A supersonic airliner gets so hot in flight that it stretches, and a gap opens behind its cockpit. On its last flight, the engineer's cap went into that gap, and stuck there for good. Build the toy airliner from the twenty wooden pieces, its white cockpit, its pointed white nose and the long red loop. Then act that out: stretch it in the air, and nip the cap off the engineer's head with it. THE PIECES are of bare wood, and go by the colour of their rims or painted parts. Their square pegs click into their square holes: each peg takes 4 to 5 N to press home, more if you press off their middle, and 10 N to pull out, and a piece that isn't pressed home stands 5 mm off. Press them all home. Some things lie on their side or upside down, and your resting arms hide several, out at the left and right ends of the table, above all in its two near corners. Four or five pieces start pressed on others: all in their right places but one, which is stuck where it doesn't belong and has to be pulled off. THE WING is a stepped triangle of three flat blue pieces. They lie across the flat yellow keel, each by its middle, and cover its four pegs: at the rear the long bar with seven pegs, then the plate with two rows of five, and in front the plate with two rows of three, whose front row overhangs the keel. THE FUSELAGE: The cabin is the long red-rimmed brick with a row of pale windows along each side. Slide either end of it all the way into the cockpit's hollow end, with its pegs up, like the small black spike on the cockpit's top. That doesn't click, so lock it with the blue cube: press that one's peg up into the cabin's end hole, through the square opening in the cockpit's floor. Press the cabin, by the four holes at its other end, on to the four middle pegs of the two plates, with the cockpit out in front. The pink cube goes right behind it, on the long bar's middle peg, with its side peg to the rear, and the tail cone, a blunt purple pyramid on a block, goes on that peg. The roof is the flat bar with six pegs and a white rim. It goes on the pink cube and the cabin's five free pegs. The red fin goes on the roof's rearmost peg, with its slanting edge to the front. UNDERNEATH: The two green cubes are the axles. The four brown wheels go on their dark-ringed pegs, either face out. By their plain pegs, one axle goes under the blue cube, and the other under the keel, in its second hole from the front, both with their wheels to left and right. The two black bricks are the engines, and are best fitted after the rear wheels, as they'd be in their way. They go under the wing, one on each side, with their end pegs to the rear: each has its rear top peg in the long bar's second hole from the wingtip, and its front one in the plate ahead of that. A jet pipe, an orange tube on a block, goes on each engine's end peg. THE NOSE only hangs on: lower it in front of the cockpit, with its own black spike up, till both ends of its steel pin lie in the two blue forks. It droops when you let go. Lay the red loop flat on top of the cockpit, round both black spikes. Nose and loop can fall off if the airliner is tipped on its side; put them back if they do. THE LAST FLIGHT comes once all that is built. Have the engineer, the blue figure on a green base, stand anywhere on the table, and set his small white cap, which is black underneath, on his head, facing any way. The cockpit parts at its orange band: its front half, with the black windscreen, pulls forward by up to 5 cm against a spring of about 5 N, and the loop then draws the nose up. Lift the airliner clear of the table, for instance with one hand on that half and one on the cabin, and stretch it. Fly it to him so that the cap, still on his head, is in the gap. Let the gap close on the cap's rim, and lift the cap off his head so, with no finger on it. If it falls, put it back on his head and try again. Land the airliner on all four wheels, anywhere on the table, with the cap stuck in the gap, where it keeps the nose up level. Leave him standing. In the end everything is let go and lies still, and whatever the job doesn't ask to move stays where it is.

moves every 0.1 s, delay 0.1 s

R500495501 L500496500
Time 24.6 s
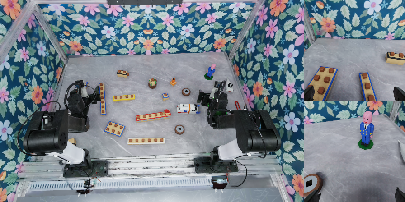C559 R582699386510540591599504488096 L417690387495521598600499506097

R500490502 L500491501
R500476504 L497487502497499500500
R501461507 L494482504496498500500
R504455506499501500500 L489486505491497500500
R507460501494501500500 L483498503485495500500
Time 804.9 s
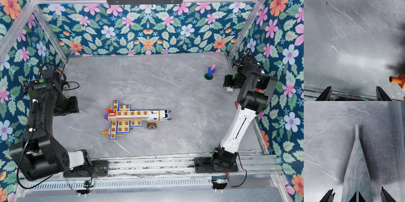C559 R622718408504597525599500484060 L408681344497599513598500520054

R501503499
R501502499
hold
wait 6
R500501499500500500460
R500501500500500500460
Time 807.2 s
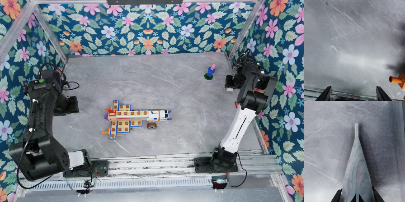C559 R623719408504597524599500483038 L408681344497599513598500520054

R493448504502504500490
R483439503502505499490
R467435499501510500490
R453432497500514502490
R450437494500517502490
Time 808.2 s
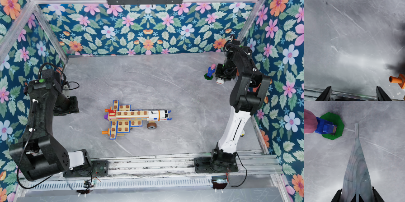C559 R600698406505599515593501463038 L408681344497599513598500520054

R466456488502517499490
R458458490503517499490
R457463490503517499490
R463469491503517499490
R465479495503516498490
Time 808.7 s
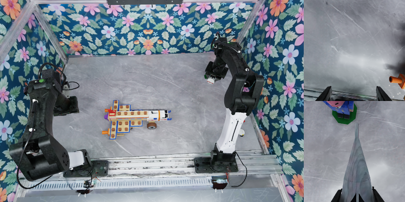C559 R585692403508599511586499448038 L408681344497599513598500520054

R466486498503515498490
R464491502504515498490
R475491502503512498490
R475497502503511498490
R473503502502512497490
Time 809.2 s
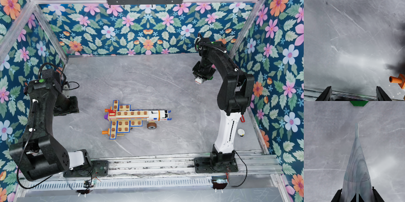C559 R570692402510599511578499438038 L408681344497599513598500520054

R467507501502512497490
R471506502502509497490
R471505502503509497490
R472505502504511497490
R468507501504512497490
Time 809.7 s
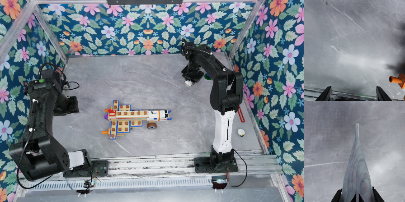C559 R557698401513599509573497431038 L408681344497599513598500520054

R472505501504509497490
R471505500504509497490
R471504499505510497490
R467506498505511496490
R473503498505509497490
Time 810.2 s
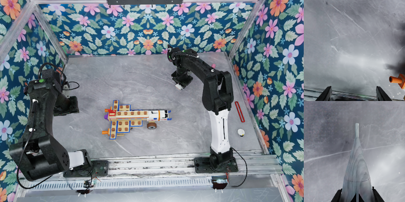C559 R544704399516598508566496425038 L408681344497599513598500520054

R472503496506510497490
R472502494506511497490
R469505492506511496490
R470512488504510496490
R477514489504509496490
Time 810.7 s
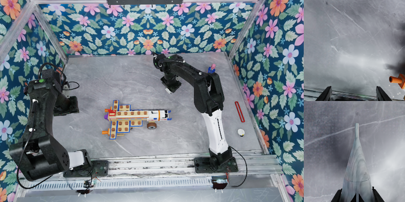C559 R530709395518598511560497420038 L408681344497599513598500520054

R486511492504508496490
R494510493504507496490
R498510494503506496490
R499510496502504496490
R500508498502503496490
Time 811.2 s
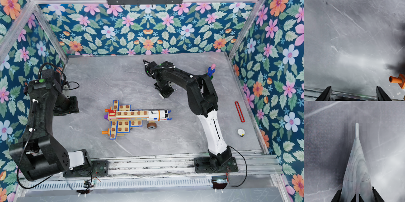C559 R523716391520597511554499416038 L408681344497599513598500520054

R500507498502502496490
R501506497502502496490
R502502498502501497490
R503499500
R504496501502500499490
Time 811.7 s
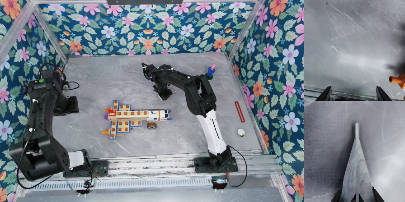C559 R522719391521597512553499415038 L408681344497599513598500520054

R504496501
R504498500
R505499499
R505499499
R505499499
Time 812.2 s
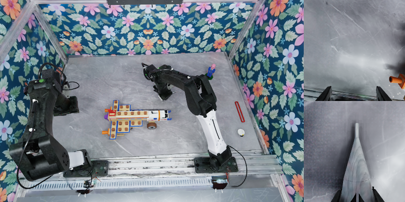C559 R522719391520597512553500415038 L408681344497599513598500520054

R505499500
R505499500
R505499499
R504499499
R504499499
R505499499
R505499500
R502499500500500499522
R500500500500500500522
R500500500500500500520
R501500498
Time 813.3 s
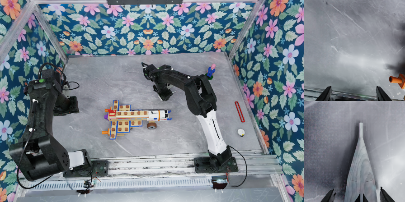C559 R522719392519597514553502415058 L408681344497599513598500520054

R502500497
R503500496
R503500496
R503500496
R503500496
R503500496
R503500496
R503500496
R503500496
R503500496
R503500496
R503500496
R503500497
R502500498
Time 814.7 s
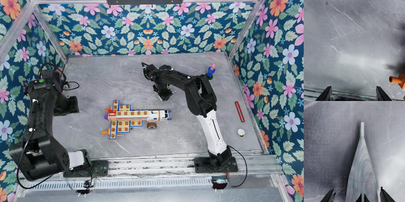C559 R522719392519597514553502415059 L408681344497599513598500520054

hold
hold
hold
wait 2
R496487501502500501500
R492474503504501503500
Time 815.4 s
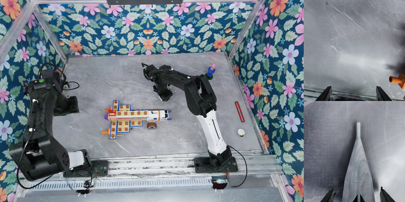C559 R522720391520597513553500415059 L408681344497599513598500520054

R490465502505500503500
R487457501505500503500
R485447497504499504500
R485438494503499504500
R488438492501494503500
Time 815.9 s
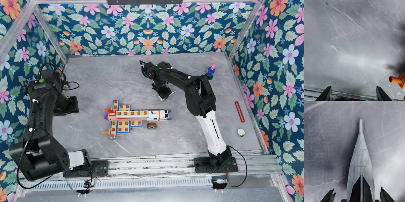C559 R519713391520597513554501416059 L408681344497599513598500520054

R493442490499489502500
R501464492495483500500
R508484495491480498500
R508490497491476499500
R505490500492474500500
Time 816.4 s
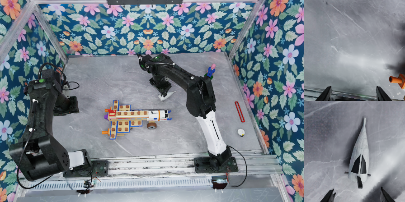C559 R517701389518598511566497425059 L408681344497599513598500520054

R504492501492473501500
R502491502493472501500
R501492502493471502500
R501493502493471502500
R501493502493471502500
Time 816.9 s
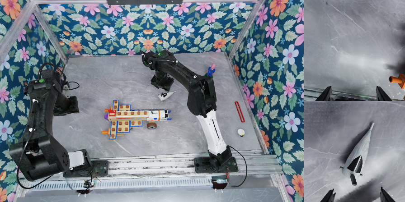C559 R519698389515599506586490449059 L408681344497599513598500520054

R501493502494471503500
R501492502494470503500
R501492502494470504500
R500490503495470504500
R500492502495471504500
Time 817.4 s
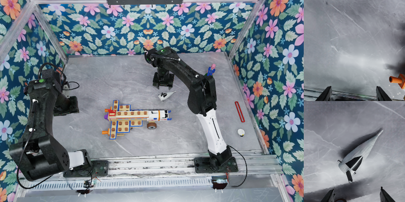C559 R519697390511599502598489481059 L408681344497599513598500520054

R500492501495471504500
R500492501496471505500
R500492501496470505500
R500491502496470506500
R499490502497470506500
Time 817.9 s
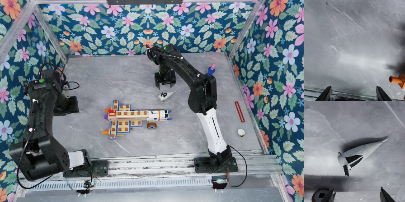C559 R520695390508600499599492515059 L408681344497599513598500520054

R500491502497471506500
R500494501497471506500
R499495501498471506500
R499500503498470507500
R498505504498470508500
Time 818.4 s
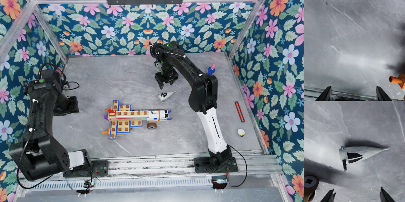C559 R521693390504600496588498547059 L408681344497599513598500520054

R498498505501470509500
R498491505503470510500
R496491505504470510500
R495490506505470511500
R495491506505470511500
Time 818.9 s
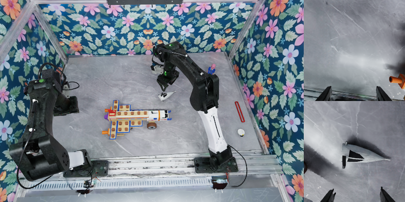C559 R522695390500600493567505574059 L408681344497599513598500520054

R495490506506471511500
R495489507506471511500
R495488506506471512500
R495488506507470512500
R496490505506470512500
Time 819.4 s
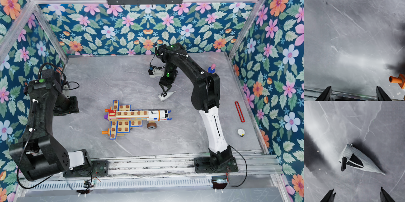C559 R523699391496599491539510592059 L408681344497599513598500520054

R496489505507470512500
R495487507508471513500
R495488506508471513500
R495487506508471513500
R495486505508471513500
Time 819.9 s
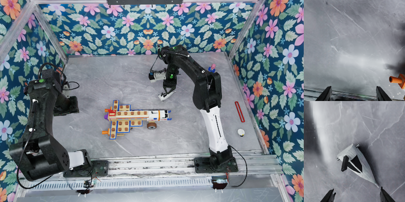C559 R524702391491599489505512599059 L408681344497599513598500520054

R495486505508471513500
R495487504509471513500
R495487504509471514500
R495488504509472514500
R494488505509473514500
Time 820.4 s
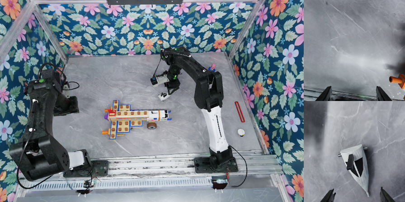C559 R525705391486598487472509596059 L408681344497599513598500520054

R493492503508478511500
R492495501506484509500
R492496500504488507500
R492495501504492506500
R493495501503494506500
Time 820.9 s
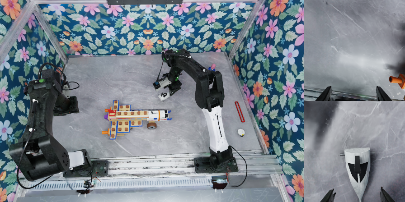C559 R525708391483598486452504588059 L408681344497599513598500520054

R493497500502496505500
R493498499502496505500
R492499499502497505500
R493499499502498505500
R492496500502498505500
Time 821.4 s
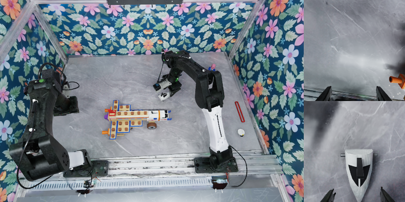C559 R525711391483598486449504586059 L408681344497599513598500520054

R491494501502498505500
R491492501502498505500
R492492501502499505500
R492492501502499505500
R492492500502499505500
R492492500502499505500
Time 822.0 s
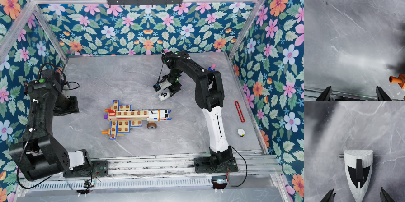C559 R525712391483598486448503586059 L408681344497599513598500520054

R492492499501499505500
R492491499501499505500
R492491500501499505500
R492491500501499505500
R496498501501498504500
R501504502501498503500
R496509500500499503500
R491513497
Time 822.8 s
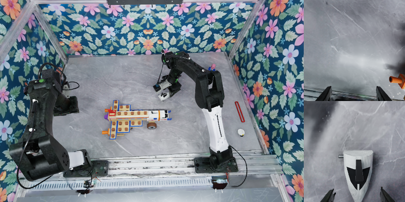C559 R525713391483598486448503585059 L408681344497599513598500520054

R489511497
R490512498
R489512498
R489512497
R490509497
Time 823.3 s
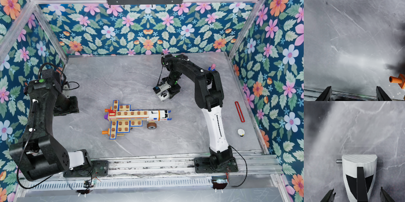C559 R525717390483598486447502585059 L408681344497599513598500520054

R491504498500501503500
R491500499501500504500
R491502499501500504500
R491503498500500504500
R490502498500500504500
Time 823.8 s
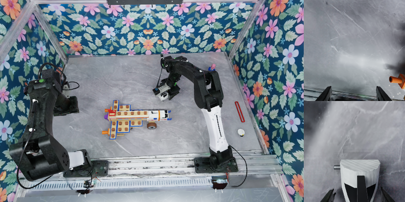C559 R524719390483598487447502585059 L408681344497599513598500520054

R490502498500500504500
R490502497500500504500
R491502497500500504500
R491501497500500504500
R491499498500500504500
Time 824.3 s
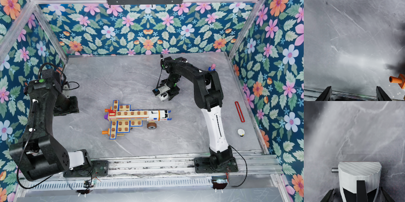C559 R524720390482598487447501585059 L408681344497599513598500520054

R490498498500500504500
R491498498500500504500
R491498498499500504500
R491497497499500504500
R491497497499500504500
R491498497499500504500
R491498497499500503500
R491497497499500503500
R491497497499500504500
R491497497499501504500
R491497497499501503500
R491498497499501503500
R491498497499500504500
R492497497499500504500
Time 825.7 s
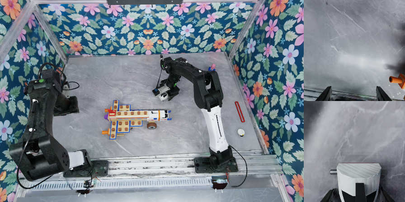C559 R524721390482598488447501585059 L408681344497599513598500520054

R492497497499500504500
R492498497499500504500
R492498497499500504500
R492498497499500504500
R492498497499500504500
R492497497499500504500
R493498498
R494498498
R495498499
R496498499
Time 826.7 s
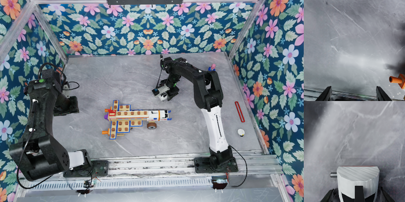C559 R523720390480597487447501585059 L408681344497599513598500520054

R496499499
R496498499
R495498499
R493497499
R493497499
R494497500
R497498500
R500499501
hold
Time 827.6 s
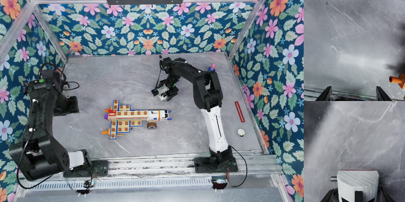C559 R522720389480597486447501585059 L408681344497599513598500520054

hold
hold
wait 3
R499498501
R499498501
R500498501
